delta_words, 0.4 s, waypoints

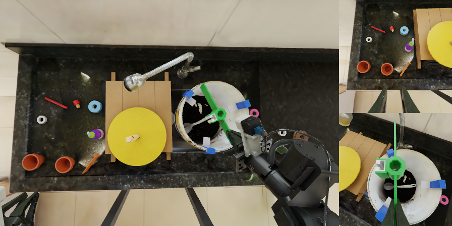R 201 446 -19, -32 74 59, 89 2 45, 4. L -316 431 -173, -1 82 57, 100 0 0, 25. Camera 692, 6 99 8, 100 -6 0

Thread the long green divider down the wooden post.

R left 65 up 27 near 13 tipaway 2 ccw 12 close 4 L right 0 tipaway 0 close 1
